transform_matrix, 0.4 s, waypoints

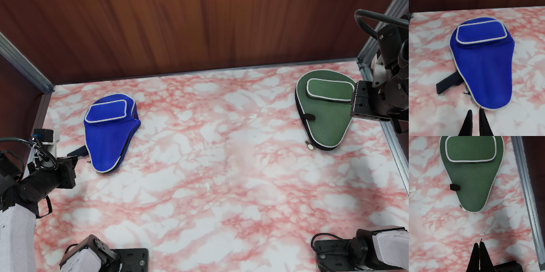R 280 -311 230, 32 -10 -94, -28 -96 1, 0. L 251 398 133, 73 -7 -68, -9 -100 1, 6. Camera 0 2 729, 44 6 -89, -3 -100 -9
right matrix: 0.907 -0.276 0.319 0.280 -0.257 -0.961 -0.101 -0.311 0.334 0.009 -0.942 0.230; gripper: 0.000
left matrix: 0.682 -0.087 0.727 0.251 -0.050 -0.996 -0.072 0.398 0.730 0.012 -0.683 0.133; gripper: 0.006

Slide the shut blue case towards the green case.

right matrix: 0.906 -0.275 0.321 0.280 -0.256 -0.961 -0.101 -0.311 0.336 0.009 -0.942 0.230
left matrix: 0.719 -0.594 0.361 0.346 -0.611 -0.788 -0.079 0.406 0.331 -0.164 -0.929 0.138; gripper: 0.074
